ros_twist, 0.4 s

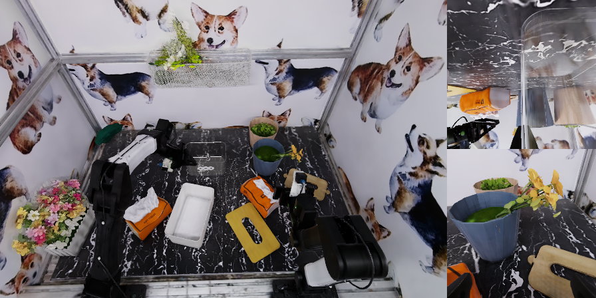R 346 -311 115, 98 -5 -21, -6 -100 -4, 93. L 463 65 99, 3 -70 -71, 100 -1 5, 2. Camera -128 -48 882, 65 -1 -76, -3 -100 -1

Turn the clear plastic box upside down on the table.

right_twist: {linear: {x: 0.000, y: 0.000, z: 0.000}, angular: {x: 0.00, y: 0.00, z: 0.00}}
right_gripper: {position: 0.093}
left_twist: {linear: {x: 0.025, y: -0.004, z: 0.054}, angular: {x: 0.01, y: -0.32, z: -0.16}}
left_gripper: {position: 0.000}
